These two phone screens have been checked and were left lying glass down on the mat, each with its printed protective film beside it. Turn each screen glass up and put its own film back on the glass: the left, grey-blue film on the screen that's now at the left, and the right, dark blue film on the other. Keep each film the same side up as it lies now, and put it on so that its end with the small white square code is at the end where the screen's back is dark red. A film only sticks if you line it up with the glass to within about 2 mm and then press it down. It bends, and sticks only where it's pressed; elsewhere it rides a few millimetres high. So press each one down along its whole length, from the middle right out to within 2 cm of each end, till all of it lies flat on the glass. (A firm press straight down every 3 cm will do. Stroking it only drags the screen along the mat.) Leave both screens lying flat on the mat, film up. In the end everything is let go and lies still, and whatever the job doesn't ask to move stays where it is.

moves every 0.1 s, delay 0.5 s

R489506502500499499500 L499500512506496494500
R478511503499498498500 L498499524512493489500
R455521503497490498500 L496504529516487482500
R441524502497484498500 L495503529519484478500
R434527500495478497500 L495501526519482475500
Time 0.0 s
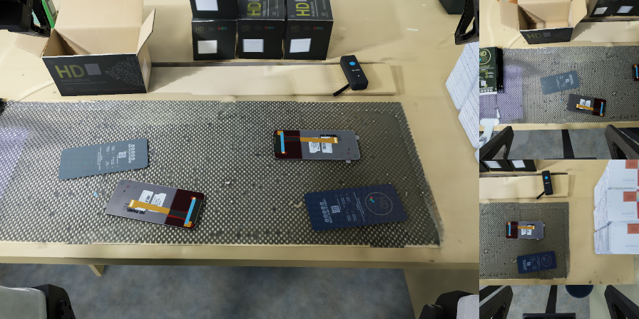C552 R572563339501588548600501497094 L435562345502587550600500496095

R434528500494475497500 L495498525520482474500
R436528501494473496500 L495498525519483473500
R438532502492471495500 L494499523519483472500
R439533502491470494500 L494497523519484471500
R440532501492468493500 L494495522519485471500
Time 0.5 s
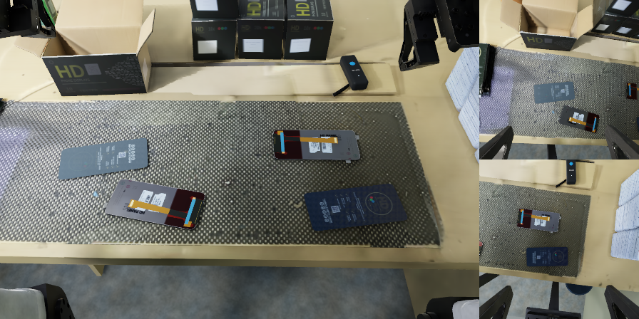C552 R553573339493592539598500518094 L432569351508581559598482512095

R441532500493467492500 L494493523519487471500
R441530500493466492500 L493492523520488472500
R440528501494467492500 L492494523519489472500
R440527502495467492500 L492495523519490472500
R439530500495468492500 L491499522517492475500
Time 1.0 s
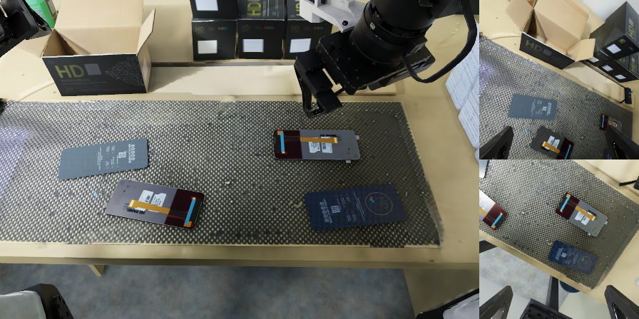C552 R524587337487597520581499559094 L427578358516566574578445532095

R439532498495468491500 L490506521514493477500
R436536499496471492500 L490512517508495482500
R434540499497474492500 L492515512504497486500
R436543500499482495500 L495507507503499492500
R437545501500489498500 L498502502502500496500
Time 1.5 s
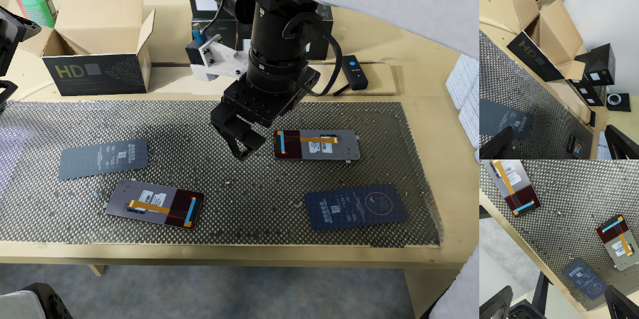C552 R502600337492600505552500585094 L424584363521550584551421534095

R460539498500494498500 L500497500
R478533497499497497500 L501496500
R494518497 L501496500
R499509499 L500496500
R500505498 L500496501
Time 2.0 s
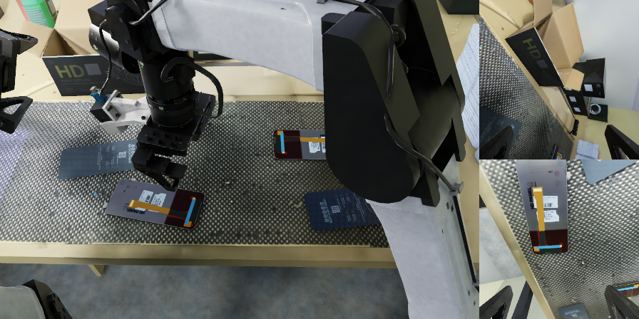C552 R474617337499600500524500597094 L421593366524545586534413536095

R500505497 L500495501
R500505497 L501496501
R500504497 L501498500
R500503498
hold
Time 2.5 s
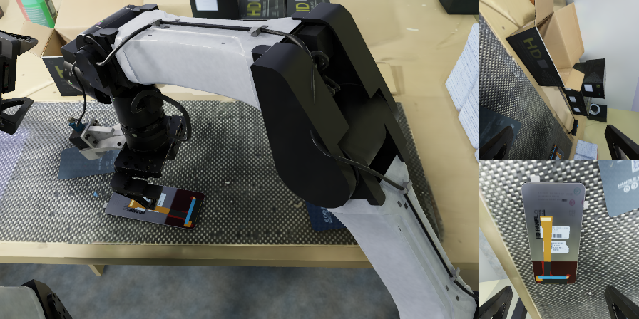C552 R469625337500600500521500598094 L421593366524545586533413536095

R500498499
R500498499
hold
hold
hold
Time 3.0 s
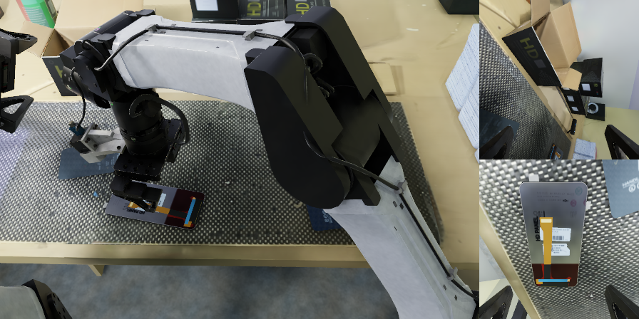C552 R468626337501600499522500598094 L422592366525543587533412534095

hold
hold
hold
R496509501501500503500
R491518502503500505500
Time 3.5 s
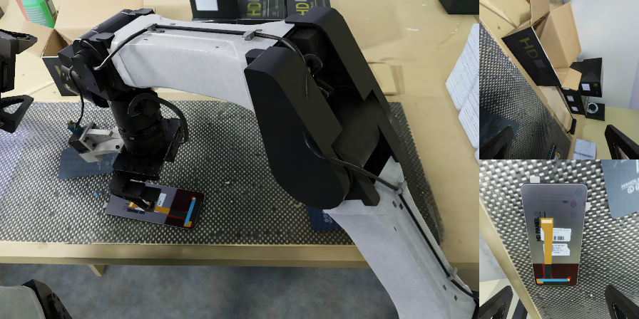C552 R468626336501600499522500598094 L422592366525543587533412534095

R493527500502500504500
R494527500502500503500
R495521501
R497519501501500502500
R499518501
R500518500
R502519499499500499500
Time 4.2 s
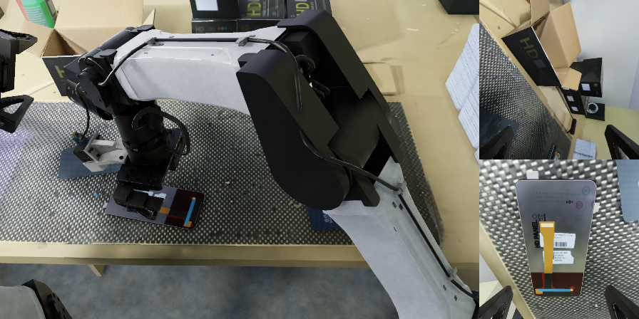C552 R468632335501600499521500598094 L422592366525543587533412534095

R504519497
R503514498
R502510498
R500507500
R501506499
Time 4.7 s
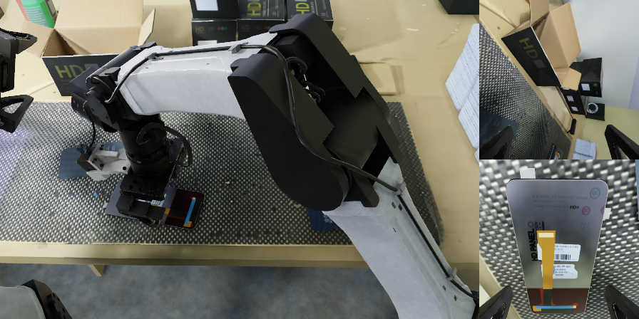C552 R468637335500600500521500598094 L422592366525543587533412534095

R501506499
R501506499
R501506499
R501506499
R501506499
R501506499
R502506499
R502506499
R502506499
R501506499499500499471
R501506499499500499471
R502506499499500499484
R502506499499500499493
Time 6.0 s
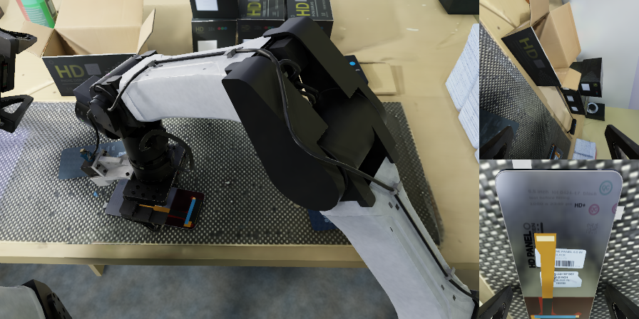C552 R468639335501600500521500598094 L422592366525543587533412534095

R502506499499500499493
R502506499499500499493
R505506497498500498490
R508506495497500496490
R508493495497501497490
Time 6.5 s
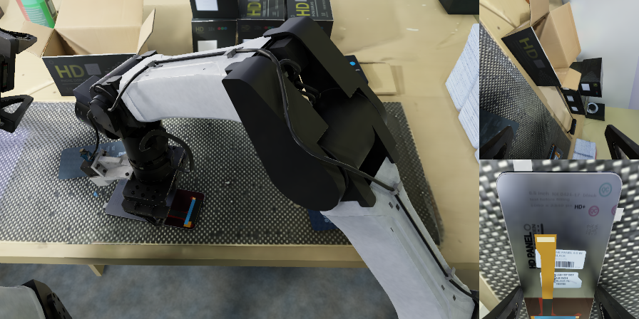C552 R468639335500600500521500598073 L422592366525543587533412534095

R508480495496502497490
R501465503496511506490
R494450510497519515490
R487443517497528527490
R484435523499535535490
R486433523498537538490
R484437522497537539490
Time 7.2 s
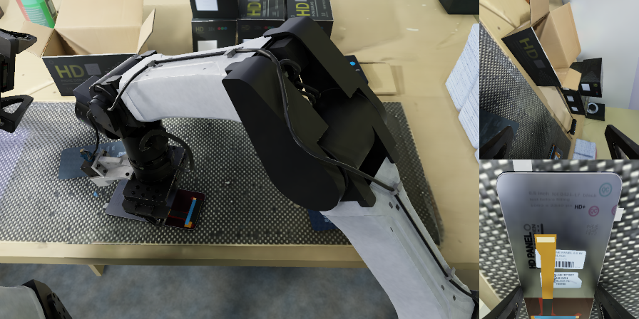C552 R469638334501600497525503597073 L422592366525543587533412534095

R484442520494535539490
R486444519493534539490
R487441521492532541490
R487437522492530542504
R487433524491528544490 L499496502501500500500
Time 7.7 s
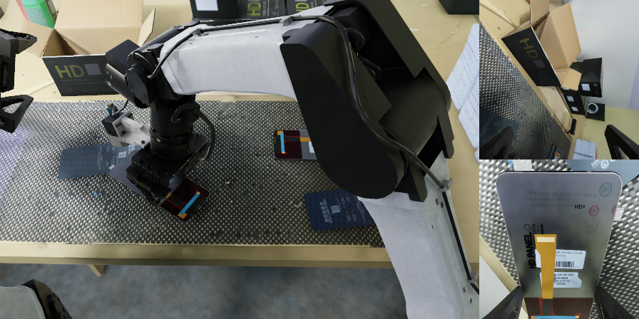C552 R471628339471596497560520577073 L422592366525543587533412534095

R488431524491526545493 L498492504503499500500
R491430523490522546493 L515488508508503496500
R493427522490520547493 L532484513513508492500
R496424522490515548490 L557487512515517484500
R499421521490512549490 L575487511516526478500
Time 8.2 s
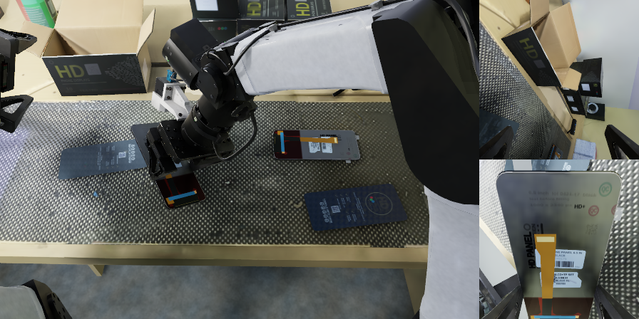C552 R473622342443582501574551545073 L422592366525543587533412534095

R504420519489506548490 L578492507512531475500
R508420516489502547490 L576497505508534473500
R514428518488498542490 L572501504502534474500
R519442518486494536490 L571503503499533476500
R521459521489494525490 L570505503496529480500
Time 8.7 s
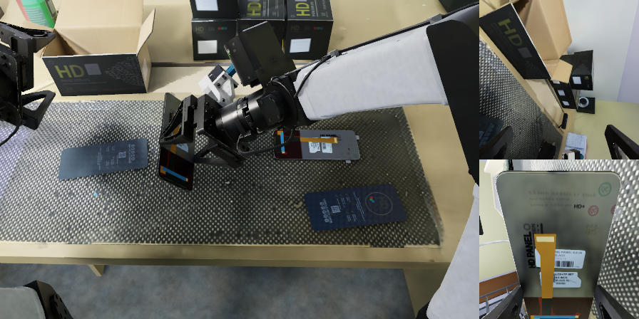C552 R477614348413548509549587501073 L438592369543529585523405520095

R520468521492496517504 L569507505494525483500
R511470515500497510500 L558504503496517489500
R504471512507499506490 L546503502497511494500
R500470508510499504490 L525498501500505497500
R500472507511499504490 L511498504
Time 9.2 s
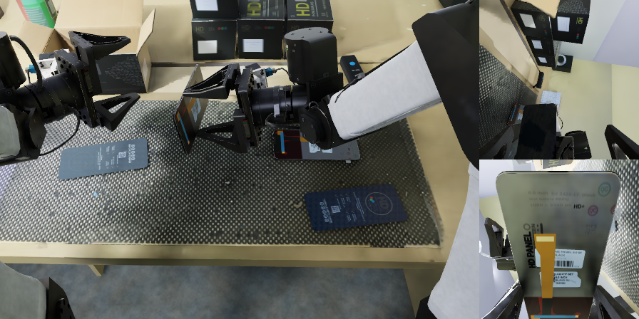C552 R484605356402515509512595473073 L464598371576514563500402521095

R500472507511499504490 L501500506
R500472507511499504490 L501501506
R500472507511499504490 L501502505
R500471507512498504490 L501502505
R500474505511498504490 L501501504
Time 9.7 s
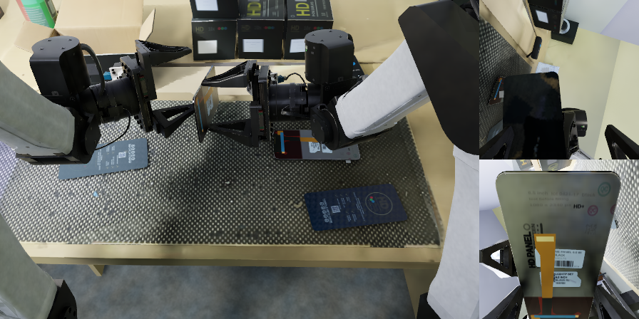C552 R487605359401512509508593464073 L482600370587510548496404527095

R500480502508499503490 L501499503
R501487500505500502490 L500498502
R501490500503500501490
R501493500
R501497500
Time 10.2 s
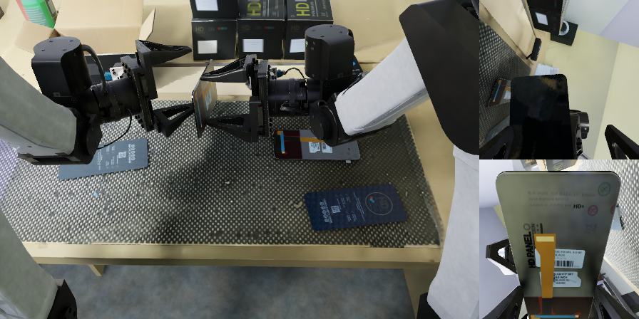C552 R486602361401509508506595469073 L482601371586510549495404528095

hold
hold
hold
L506500500500499500500
L511499501500497500500
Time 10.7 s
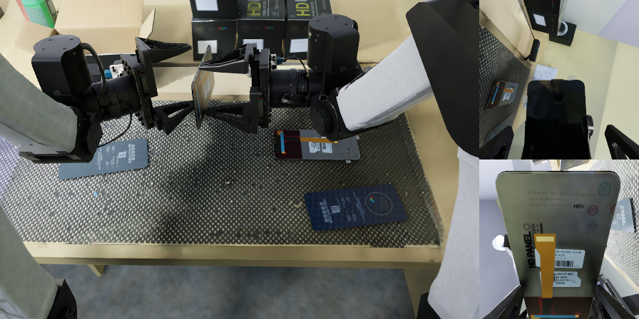C552 R486598361401507508505596474073 L482600372586509550495404526095

L516499498500499500500
L518500495500501500500
L511500495
L505500497
L500501498
L499501498
L499501497
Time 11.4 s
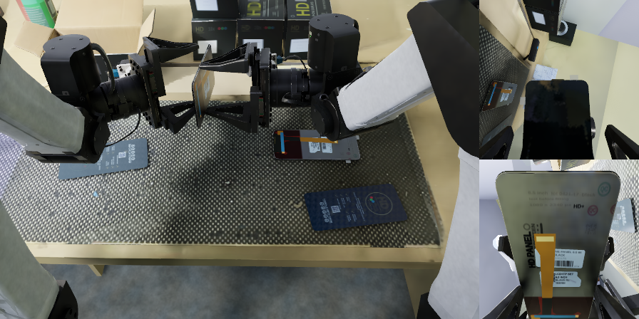C552 R486598361401507508504596474073 L486600371587509549495404526095

L499501497
R500500501500500500504 L500501497
R500500501500500500490 L500500497
R500500501500500500493
R500500501500500500493 L500498499
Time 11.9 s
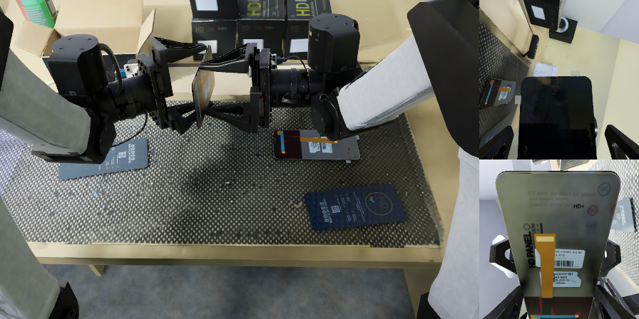C552 R486598360401507508505596473073 L488600371587509549495404526095

R500500501500500500493 L500497499
L500497499
L500497500
L500497500500500500472
L500498500500500500472
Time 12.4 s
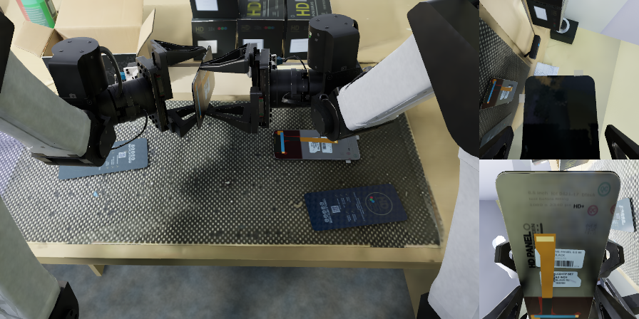C552 R486598361401507508505596473073 L488601370587510549495404527095

L500499500500500500485
L500500500500500500494
L500500500500500500494
L500500500500500500494
L500500500500500500504
hold
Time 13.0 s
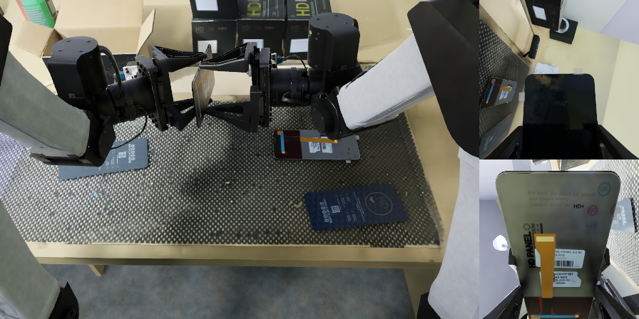C552 R486598361401507508505596473073 L488601370587509549495404527073

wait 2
R500502498500499500522
R500502496500498500522
R512503494499498499514 L501503499498500501500
R524504493 L501506497496501501500
R547504497501508496500 L487515494488497502500
R563503498503517494500 L473523491480493503500
R572503499505526490500 L460531482468483507500
R573505502506532486500 L452537476459475511500
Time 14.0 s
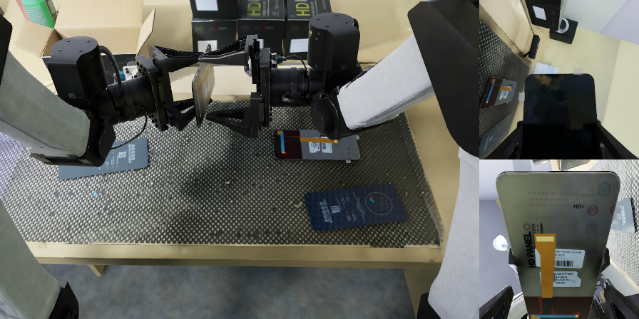C552 R488598361401507508505596473093 L487601370587510549495404527073

R569510501504535483500 L456535470458472515500
R567514500502536481500 L458535467457472518500
R566517498499536479500 L459535467458472521500
R567518497497536477500 L458528469461473523500
R568518494495535476500 L459519470464474526500
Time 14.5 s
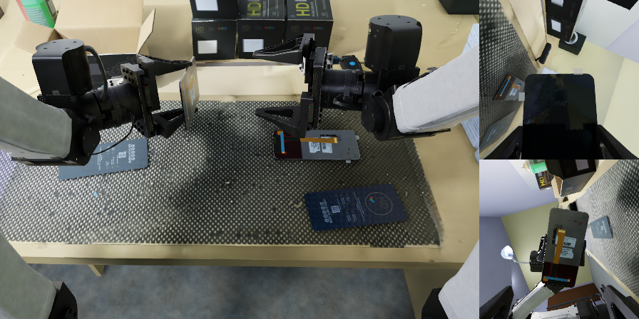C552 R512597363406513533505597476093 L478604367578525557494412547073

R568519492493533476500 L459515470465475527500
R568517491492529476500 L462513469466477528500
R567515491491526478500 L461511469467478530500
R565506495493520482500 L462511468467480532500
R563494499497514485500 L461512469467481533500
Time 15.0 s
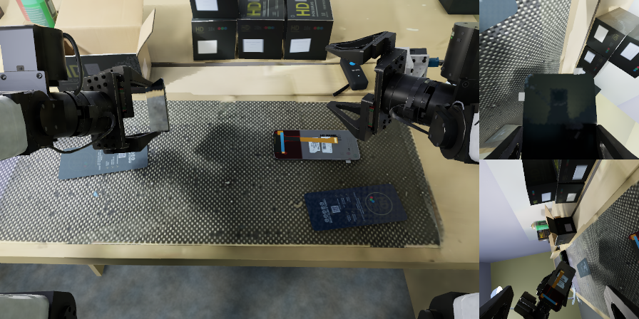C552 R542594363440530575519596477093 L463607358543567561491436576073

R552490501500508490500 L461512469468483535500
R541493503501503495500 L461510470469485537500
R521501502499499498500 L461509472471488538500
R508504502499499500500 L461507473472491539500
R499502501 L463510478475494539500
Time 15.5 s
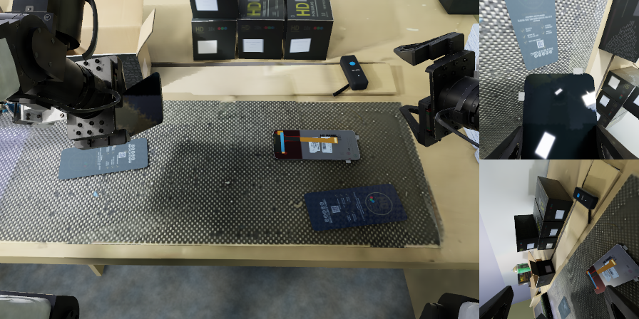C552 R566594362472542586529589466093 L454605352508589544490456589073

R496501501 L465511482477497538500
R496501501 L466524487483499531500
R496501501 L465535489489501525500
R496501501 L465550484493501516500
R496501501 L466561481495501509500
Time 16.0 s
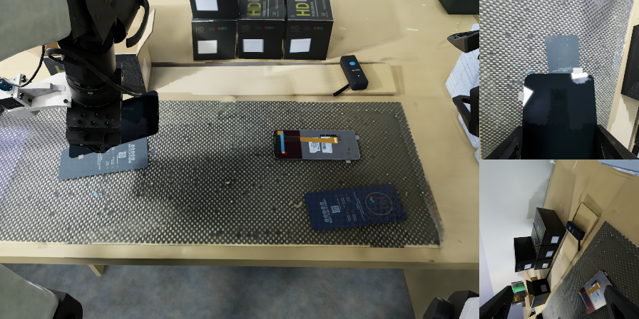C552 R579591363481543588531588464093 L445608348468593517492479598073

R496501501 L471555480493500506500
R497502500 L478544482492500505500
R497501501 L487528487492501505500
R498501501 L489520487491501505500
R498501500 L490515485490501506500
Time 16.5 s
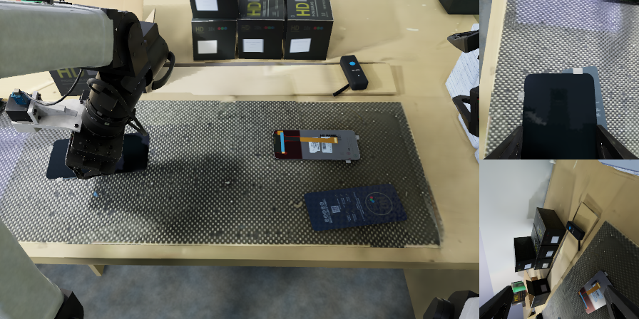C552 R579591362480543588531588464093 L436624342447585506495490599073

L489514482489501506500
L489511482489500506500
L490507483490500506500
L490505486491500506500
L490504486491500506500
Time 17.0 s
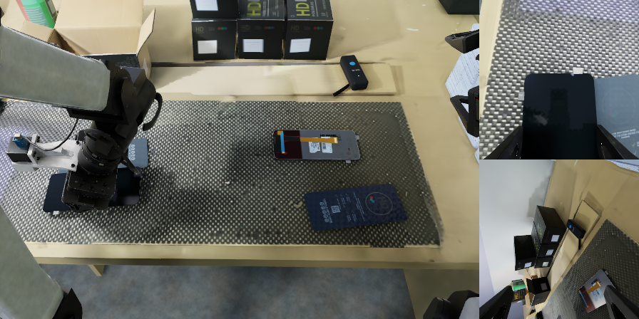C552 R578592363479543588531588464093 L433635340447585504495491599073

L490504485491500506500
L490504485490500506500
L492503485491500504500
L495503488493500502500
L498502492495500500500
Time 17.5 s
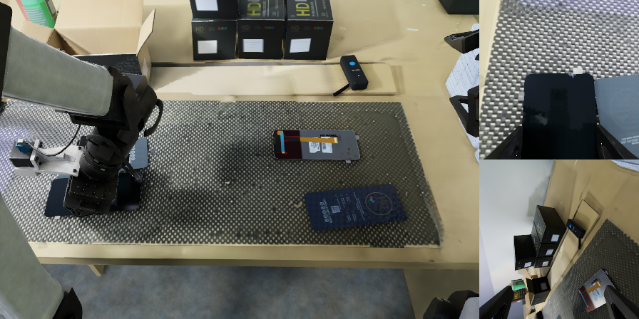C552 R578592363479543588531588464093 L432637339447585503495493600073

L500501494
L500501496
L501501498
hold
hold
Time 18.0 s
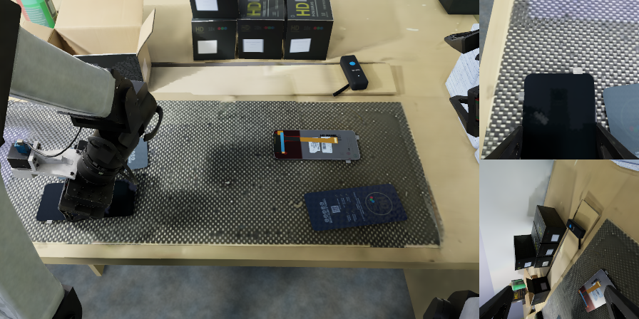C552 R578592363479543588531588464093 L430638336442582498495499600073

hold
hold
hold
hold
hold
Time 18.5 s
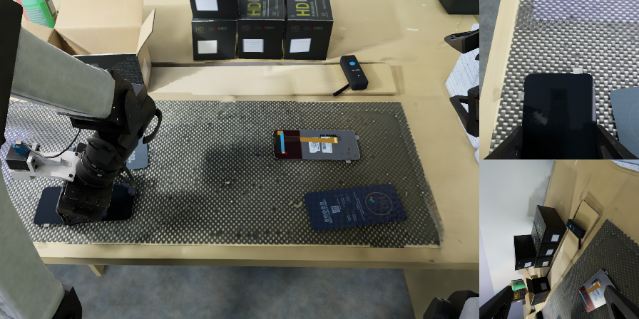C552 R578592363479543588532588465093 L429638335442581496495501600073

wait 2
L502500501501500499523
L502500501501500499523
L501500501501500499515
L501501502
L501500502
L501500502
L500500498499500500500
L499499494497500500500
L501486489493501500500
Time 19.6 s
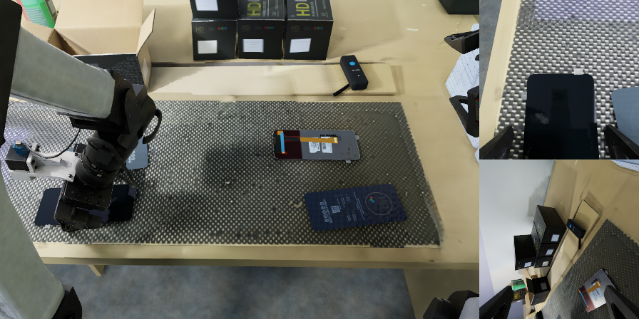C552 R578592363479543588532588465093 L429638334442581496495501600094

L502473484490502499500
L522465493484515495500
L539459508482527492500
L553466520480540489500
L556475521479548489500
L550484517477551490500
L547490515477554491500
L544492515478555492500
L544492516480557492500
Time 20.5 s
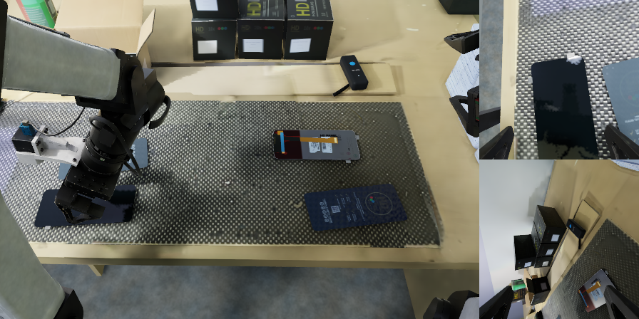C552 R578592363479543588532588465093 L443628338452588498523515596094

L543492516482558492500
L543494516483559492500
L542495515485559493500
L542495516487560493500
L542495515489560493500
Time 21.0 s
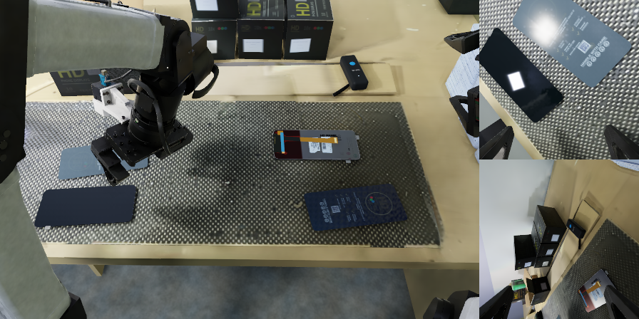C552 R578592363479543588532588465093 L463624345468595503580526555094

L542495516490560492500
L543496516492560492500
L544497515493560492500
L545498514495560492500
L546498514496560491500
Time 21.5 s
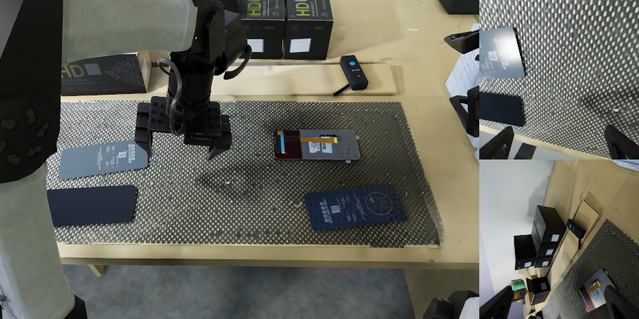C552 R578592363479543588532588465093 L480623351484599504597517484094

L547498514496559491500
L548498514497559491500
L549500512496556491500
L549501508495553492500
L553504512497540495500
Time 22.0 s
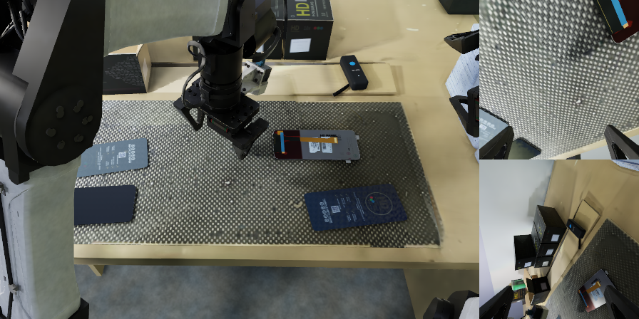C552 R578592363479543588532588465093 L495622356497600502569503427094

L555505515498529497500
L550510517502516497500
L540513517504507497500
L518511507
L509506505
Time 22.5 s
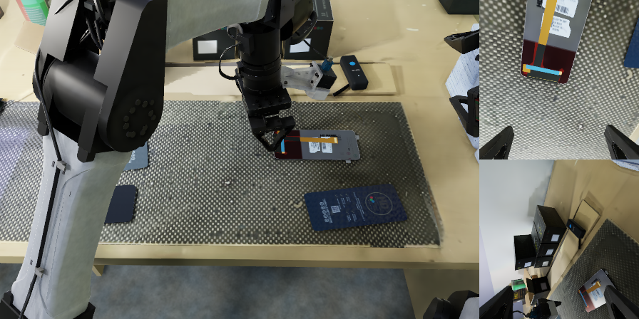C552 R578592363479543588532588465093 L515622363509599496510495401094

L502503502
L502501502
L502503503
L502503503
L502503503
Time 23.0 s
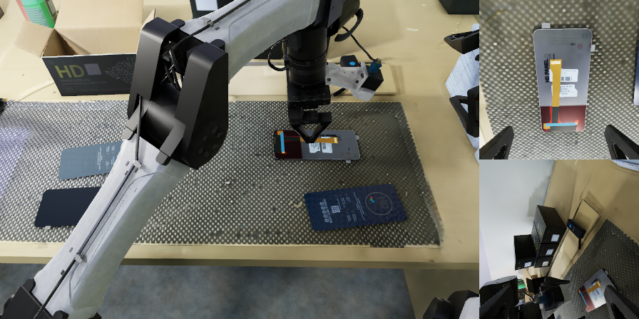C552 R578592363479543588532588465093 L531626369513599498495499400094

L501503502
hold
hold
hold
L507508504503498499500
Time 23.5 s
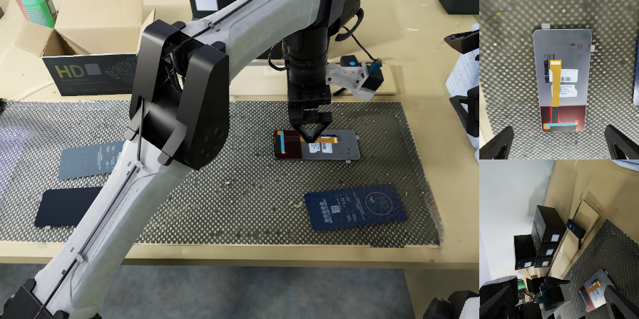C552 R578592363479543588532588465093 L531625369514599498495499400094

L514515507506497496500
L511523503505498498500
L508518500504499498500
L509501503506500496500
L507496505506500495500
L504499504504500496500
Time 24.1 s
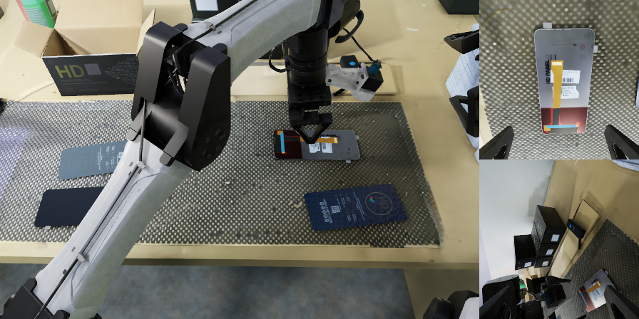C552 R578592363479543588532588465093 L531630369512599498497498400094

L503502503503500497500
L502506501501500498500
L499509497500501500500
L499509496
L498509496
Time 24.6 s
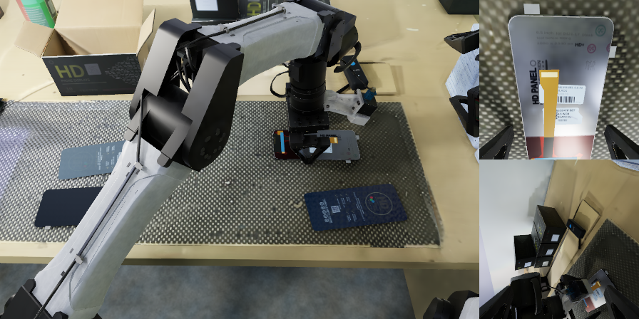C552 R578592363479543588532588465093 L531638368511599498498499400094

L498508496
L498508496
L498508496
L498508496
L498508496
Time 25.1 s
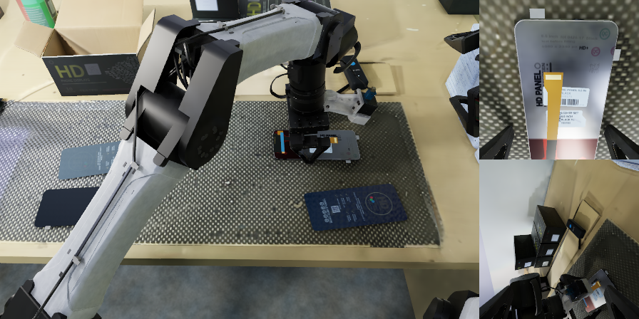C552 R578592363479543588532588465093 L532639368512599500498500400094

L498508496
L498508496
L498508496
L498508496
L498508496
L498508496
L497508495497501501472
L497508494495501501472
L495509492495501502485
L494508491494501503494
L498494492495499501494
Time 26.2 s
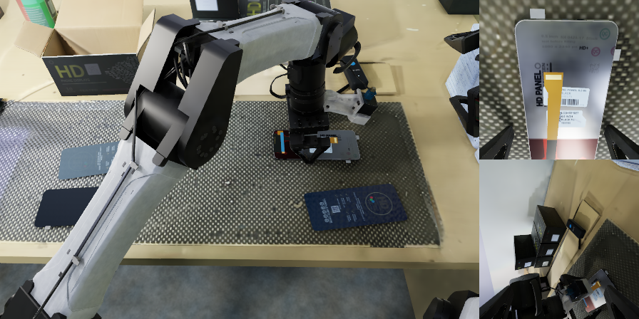C552 R578592363479543588532588465093 L532639368512599500498501400094

L502481494496497499494
L510466501498486488504
L519453510501476477500
L520447511500468470500
L520436517501462464500
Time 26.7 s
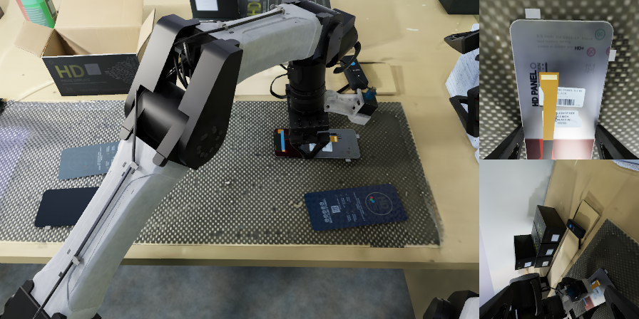C552 R578592363479543588532588465093 L532639368512599500498500400073

L518434518499461461500
L516438516497461461500
L515443514494464461500
L515444512492466460500
L514443512490468459500
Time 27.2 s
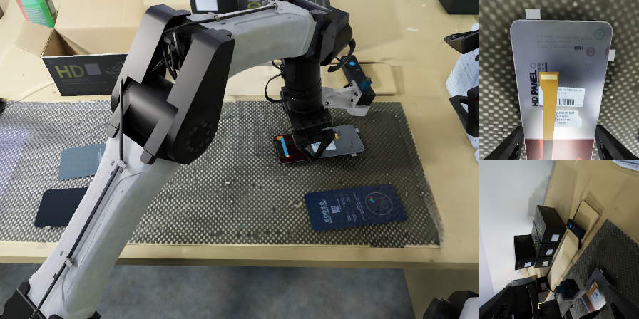C552 R578592363479543588532588465093 L532634366526597498524492403073

L512439511489470458500
R501497502501500500500 L511435511488473457500
R502494504503500500500 L510433510487476456500
R488490508507498504500 L508432508485480456500
R474486512511495507500 L506432506483483456500
